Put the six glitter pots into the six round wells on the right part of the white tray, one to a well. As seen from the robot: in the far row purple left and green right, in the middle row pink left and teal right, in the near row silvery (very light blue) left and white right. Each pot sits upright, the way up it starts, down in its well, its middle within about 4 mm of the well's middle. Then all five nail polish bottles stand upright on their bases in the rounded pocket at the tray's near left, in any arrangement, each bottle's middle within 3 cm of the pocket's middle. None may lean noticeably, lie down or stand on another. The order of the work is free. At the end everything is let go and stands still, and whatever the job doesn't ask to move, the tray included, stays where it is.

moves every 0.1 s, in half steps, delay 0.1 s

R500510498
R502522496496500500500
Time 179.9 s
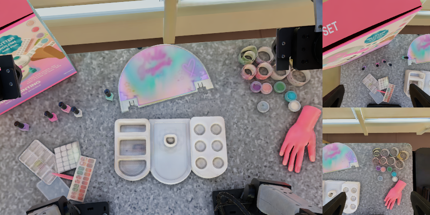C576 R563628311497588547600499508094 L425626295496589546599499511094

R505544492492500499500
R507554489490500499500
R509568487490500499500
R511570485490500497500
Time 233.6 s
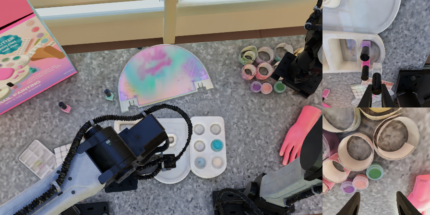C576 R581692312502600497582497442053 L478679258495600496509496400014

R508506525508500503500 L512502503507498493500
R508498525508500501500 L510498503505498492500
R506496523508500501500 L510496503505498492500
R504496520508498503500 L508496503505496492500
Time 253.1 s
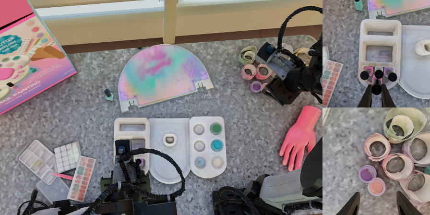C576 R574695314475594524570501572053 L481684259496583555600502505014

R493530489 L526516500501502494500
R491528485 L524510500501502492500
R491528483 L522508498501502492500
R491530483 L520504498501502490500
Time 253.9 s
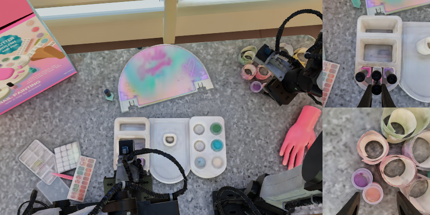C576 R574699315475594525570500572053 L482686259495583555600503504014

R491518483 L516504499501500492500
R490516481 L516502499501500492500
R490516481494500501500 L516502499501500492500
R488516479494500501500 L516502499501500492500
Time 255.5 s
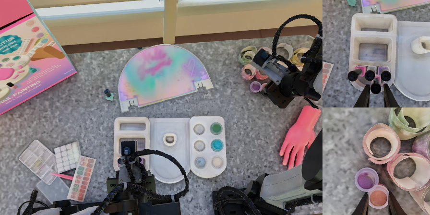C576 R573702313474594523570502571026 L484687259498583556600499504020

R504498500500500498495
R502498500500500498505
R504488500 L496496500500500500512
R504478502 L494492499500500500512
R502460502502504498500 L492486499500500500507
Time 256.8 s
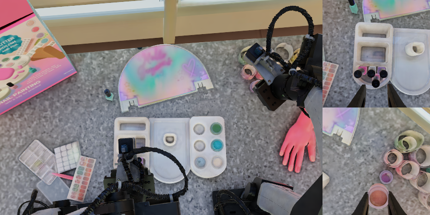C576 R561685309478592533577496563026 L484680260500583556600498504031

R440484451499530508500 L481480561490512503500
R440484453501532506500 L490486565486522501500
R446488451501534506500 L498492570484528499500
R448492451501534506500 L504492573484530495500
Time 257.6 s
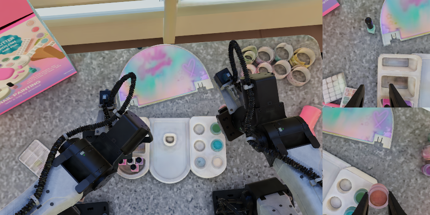C576 R537682291479589540588499548026 L470680281494590543600506501035

R464502453504544502500 L516482596493538485500
R466502455504542502500 L512482595495536486500
R479506460506542503500 L510482589497534486500
R493508469506542501500 L511484581499530486500
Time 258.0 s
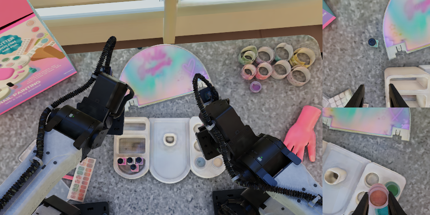C576 R527683282481589542592500540026 L466682293497594534599506492035

R502510476506538501500 L514484571501528486500
R505506484508532499500 L514484564503524486500
R505506488508528499500 L515482558505520486500
R508504497506522497500 L516480548507516485500
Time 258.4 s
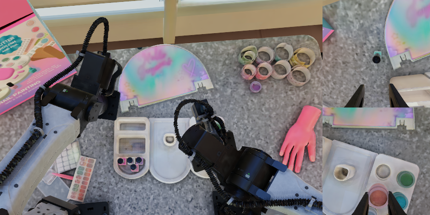C576 R523684276485588545596501530026 L464683300500596529598505483035

R514508501504518496500 L516484542509514487500
R516512503505516494500 L519486538509512487500
R514516499505512494500 L519490540509510487500
R512516499505510494500 L517492540507510487500
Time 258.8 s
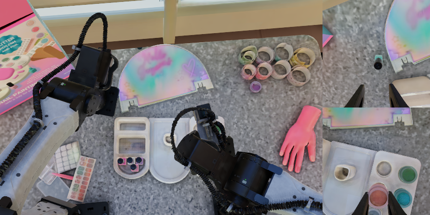C576 R523685274486587547597503523026 L463684302502596528598504480035

R510514501506510497500 L514492541507508487500
R508512503506510497500 L514490541509508487500
R503506506506508499500 L517484540511508487500
R503500510506506499500 L519478536511508487500
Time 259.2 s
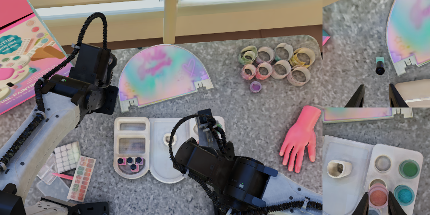C576 R524688272489588547598502521026 L462687304502597526598504479035

R501496512508506499500 L519478534511506487500
R501496512508504499500 L519478532509506487500
R501496512508504499500 L517478532509506487500
R501496512506504499500 L517478532509506487500
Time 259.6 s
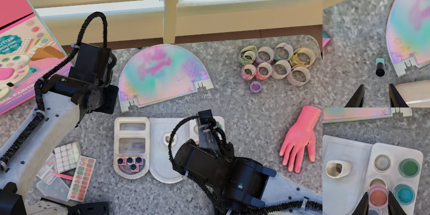C576 R524689272489587547598502520026 L463687304503596527597503478035

R501496512506502499500 L516480527509504489500
R499498508 L513488515507504493500
R499498506 L507496507
hold
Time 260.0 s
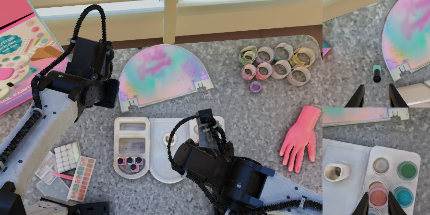C576 R525688274490586549598500519026 L465684308508595530597500476035

hold
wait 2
R498506498 L498504500
R496512496 L498508502
R498512496 L498514502
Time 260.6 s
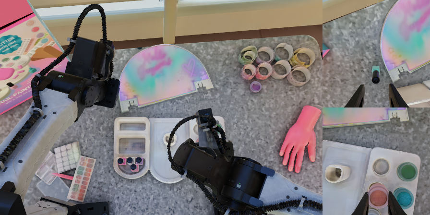C576 R524689274490586550598500519026 L465684308509595531597499475035

R498512496 L498518500
R496508496 L496522498
R496506496 L497526494
R499506492 L495530492
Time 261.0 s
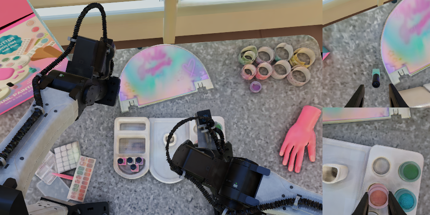C576 R524691274491586550598499519026 L465685310509594533597499475035

R501506492 L495536488
R503506492 L495536486494500501500
R503504494 L495532486
R503502494 L495528486
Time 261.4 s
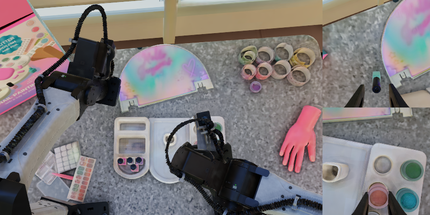C576 R524691273491586550598499519026 L465687310509594533597499476035

R502502496 L495526486
R502502496 L495524484
R502502496 L496524482494500501500
R502502496 L498522482494500501500
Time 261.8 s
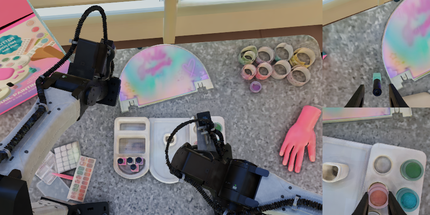C576 R524691273491586550598500519026 L465688311509594533597499476035

R502502496 L496522482494500501500
R502502496 L496520482494500501500
R504502496 L496520482494500501500
R504502498 L497516484494500501500
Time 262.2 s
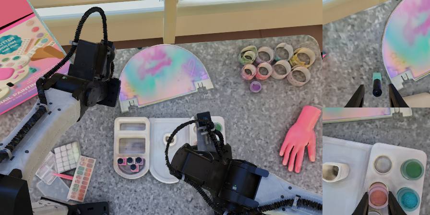C576 R524691273491586550598500519026 L465689310509594533597499476035

R504502498 L499508492
L500504496
L500502496
hold
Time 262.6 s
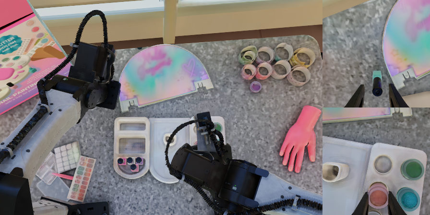C576 R524691273490586550598500519026 L465691309509595531597499476035

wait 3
R500502498498500500514 L500502498500500500473
R500502498498500500511 L500502498500500500473
R498502498498500500506 L500500498500500500486
hold
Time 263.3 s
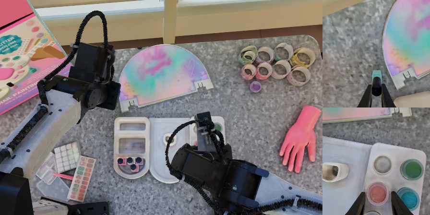C576 R524691273491586550598500519038 L465691309509595531597499476014

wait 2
R498496498 L500488500500500500505
R498490498 L500476500
R498482498 L502450496500496500500
R498474498 L503424494
R499466506496500500500 L505398486502492500500
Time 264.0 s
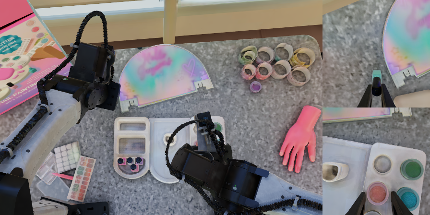C576 R524691272491586550598499519037 L464690307508595529597499476014

R499458516496500502500 L508384481506490501500
R494454522 L509392471504490500500
R494458524498498504500 L508408451502488502500
R498462526 L505418438500486504500
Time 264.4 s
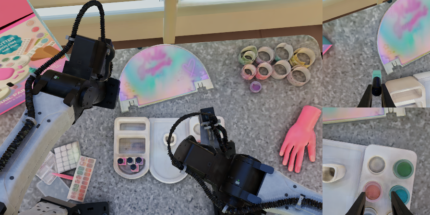C576 R526689274494588547599499516037 L467677305510595530598497478014

R499462530498496504500 L506420428501486506500
R494466524500494504500 L498432450503486506500
R500466526498494504500 L499440448503484506500
R507470531498494504500 L499450440503482506500
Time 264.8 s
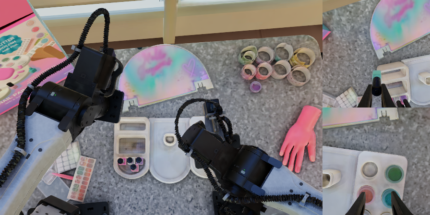C576 R529687277495590543599499514037 L470669295509595529598496481014

R519470540496496504500 L505448424506484505500
R507470531500492504500 L497452442508484505500
R505470533498488504500 L492464437505482507500
R507472537496488504500 L492476431503480508500
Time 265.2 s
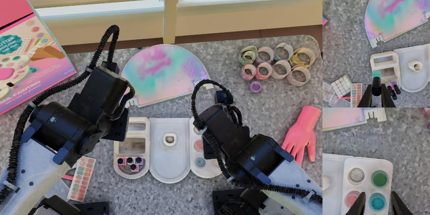C576 R534686280497592539599498511037 L474663284509595530598495483014

R518472546496494504500 L499478418503480508500
R507474537500490504500 L489482439503480506500
R509476539498488504505 L483490438503478508500
R514476547496490504505 L484496434503478508500
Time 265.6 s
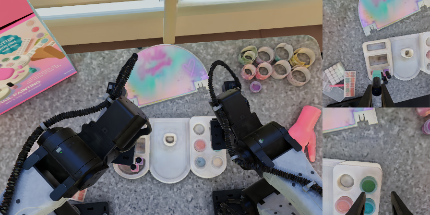C576 R539686284498594533600499510038 L478661273509595530599495486014

R519472554496494504500 L488498429505480508500
R523474558496492504506 L486508430505478508500
R529476563494492503506 L484522434507474509500
R519478554496492504500 L480518456507476509500
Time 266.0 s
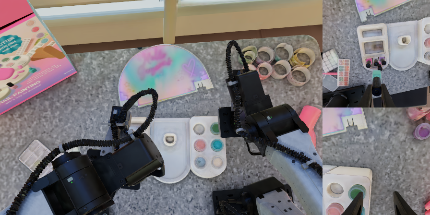C576 R545685289499597526600499507045 L481663260508596528599495488014

R523480558494490501505 L476530482509478507500
R529482563494490501505 L476542504512480503500
R542484574490494501505 L479554510514486503500
R548488574488496501500 L493548515514490499500
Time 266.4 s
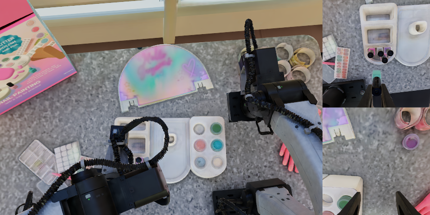C576 R551685297499598518600499506052 L478671254500597526600501495014

R546494572488494501500 L504534520515494493500
R544500568488494501500 L508526521515496493500
R528498549492494501500 L506510521514498495500
R524502542494494501500 L506502525514498495500
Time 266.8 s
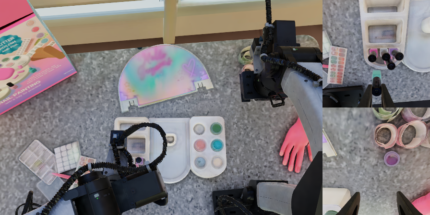C576 R559687307500600509600499504053 L477680254500597526600501497014

R523504538494496501500 L504500528514496497500
R526506542494498501500 L499502530514498499500
R519502534 L498498528512498501500
R514504527498496500500 L496496528512498503500
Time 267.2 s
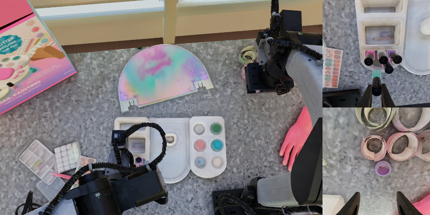C576 R563690311500600504600500504053 L479682255502596527600498497014

R510506523498496500500 L496496528512500503500
R510510525496498500500 L494496526512500503500
R510506523 L494496524512500505500
R508504523 L494494522510500505500
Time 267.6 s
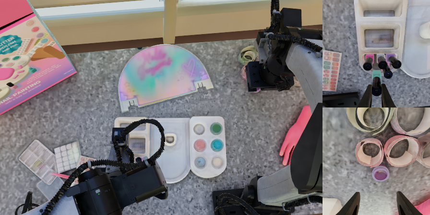C576 R564692312500600501600500504053 L479682256503596528600497498014

R508502521 L492494521510500505500
R510506523502498498500 L492492521510500505500
R510512523 L492492519510500503500
R510510525 L492492519510500505500
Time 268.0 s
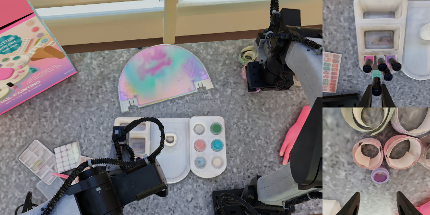C576 R565694312500600499600500504053 L479683257503596528600498498014

R508502527 L492492517510500505500
R508498527 L492492517510500505500
R508498525 L493494515510500503500
R508498525 L495494512508500503500
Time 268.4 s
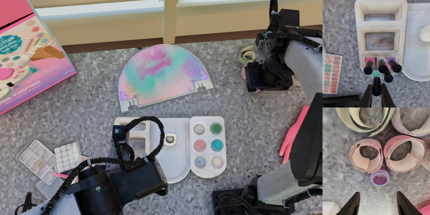C576 R565695312500600498600500504053 L479682258502596529600499497014

R506498525 L497496508
R506496523 L500496504
R504494518
R503496510
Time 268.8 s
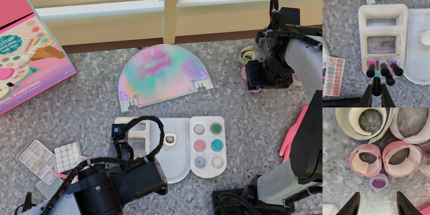C576 R565695314500600500600500505053 L478682259501595532600500497014

R502498504
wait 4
R500506496 L502502504
R500512496 L503504508500498498500
R500518496 L503508508
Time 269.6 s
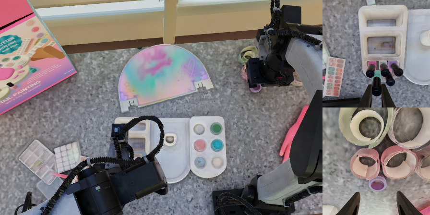C576 R566695316500600501600500505053 L478682259501595532600500498014

R499524494 L503512506
R499528490 L502518502
R499530486 L502522502
R498532482494500501500 L500524500
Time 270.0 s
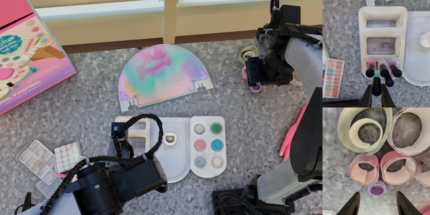C576 R566696317500600503600500505053 L478682260502594533600499498014

R498530482494500501500 L500524498
R498530482494500501500 L500522498
R498528482 L500520496
R498524482 L500516496
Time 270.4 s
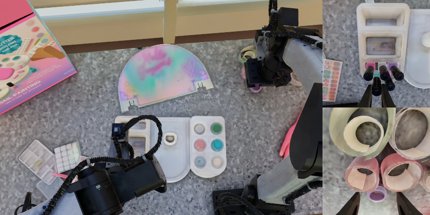C576 R566699317500600503600500505053 L478685260502594533600498498014

R498520482 L498514496
R498516482 L498512498
R498514480 L498512496
R498512482 L498512496
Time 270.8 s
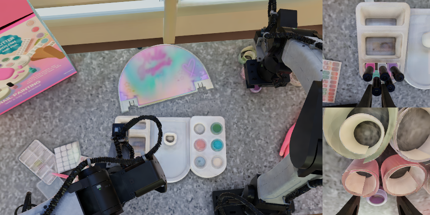C576 R566700317500600502600500505053 L479685260502594533600498498014

R499506490 L498512496
R498502496 L498510498
L498506498
hold
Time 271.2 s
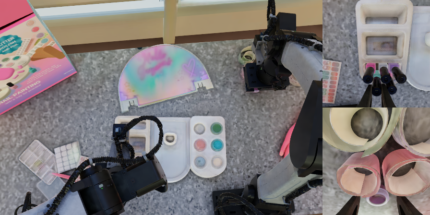C576 R566701315500600500600500505053 L478686260501595533600499498014

hold
hold
hold
R500500500500500500467 L500500500498500500514
R500500500500500500467 L500500500498500500506
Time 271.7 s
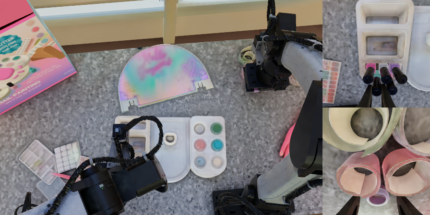C576 R566701315500600500600500505046 L478686260501595533600499499016

R500500500500500500483
R500500500500500500495
R500500500500500500495
R500500500500500500494
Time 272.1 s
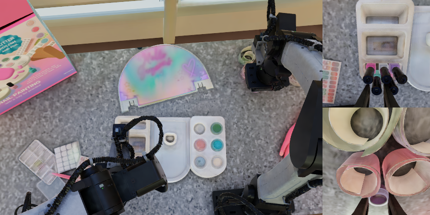C576 R566701315500600500600500505027 L478686260501595533600499499020

R500500500500500500504
R500488500 L498496496498500500504
R500478500 L496494496
R494456495502492500500 L498488496
R489434493504486500500 L498482496
R473414484508478501500 L498474496
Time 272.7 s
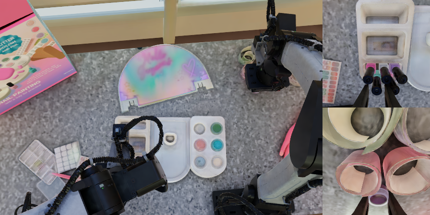C576 R566701314500600499600500506027 L478687260501595532600499499023

R460400478512474503500 L500468498
R456408480512474503500 L502466498
R441426465510472505500 L502460498
R432442454506470505500 L498456498496500498500
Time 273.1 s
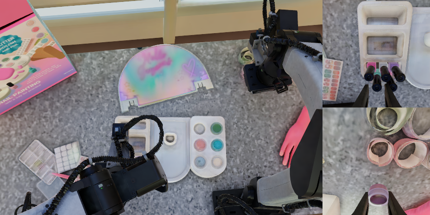C576 R562691311500600504599499517027 L478685260501595532600500499023

R423450443505468507500 L498450498492500497500
R419460435505468507500 L492442499488500499506
R422468433505468507500 L484436497482502500507
R421472435505468507500 L480432496480504502500
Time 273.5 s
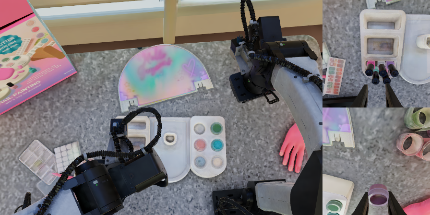C576 R551685305498600508594499534027 L479678261502595530600498500027

R423478437507470509500 L466438497476506502522
R423482437507472509500 L450446498470508503522
R423484437507474509500 L440452499465508505512
R427488445507480509500 L440464497468512503510
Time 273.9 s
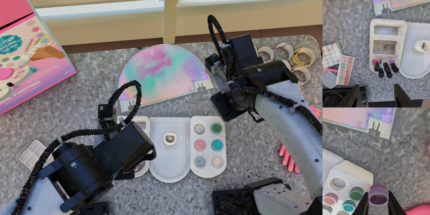C576 R539683295495599510585499552027 L473669265502598521600497505050

R436494454507486509500 L448476495470516501509
R445498463507492509500 L457484492472518500505
R454496472507496509500 L469484491476518498500
R459492482509498509500 L478484494482516496500
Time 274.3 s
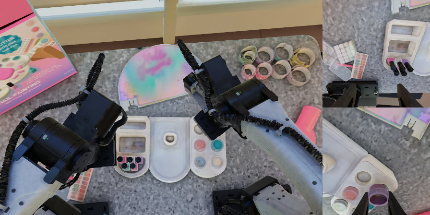C576 R530685286493599509578500563027 L464667267499600509600500505059

R470496493509502509500 L485490493486514497500
R480500502509504507500 L491494491488510497500
R488502505509504507500 L495496492490508497500
R487502507509504507500 L497498492490506495500
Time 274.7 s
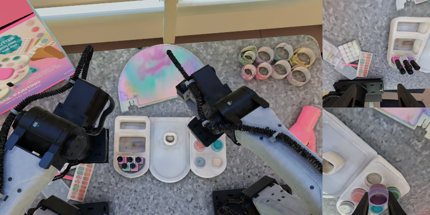C576 R527687283492599509576500564027 L461667268499600503600500501059

R485504507509502507500 L495500493490504495500
R485504507509502507500 L495502493490504497500
R485502507509502507500 L497502492492504497500
R485496509507504507500 L501500490494504497500
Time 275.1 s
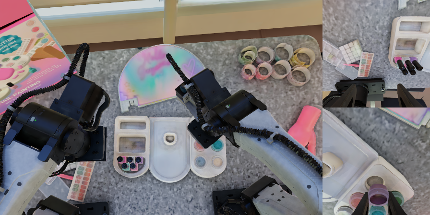C576 R527689283492599509576500565027 L460668269500600501600500500059

R485490509507504507500 L501498490494502495500
R487488509507504507500 L501498490494502495500
R487490507507504507500 L501498490494502497500
R489490507506502505500 L503498488494502497500
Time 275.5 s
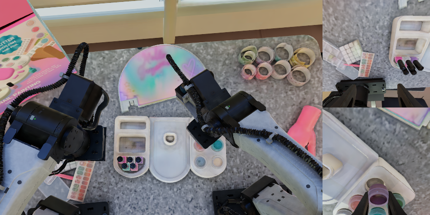C576 R526690283491599510576500565027 L459668269500600501600500500059

R490490505506502505500 L503498490
R494490503504502504500 L501498490
R496490504 L501498492
R498494504 L498498496
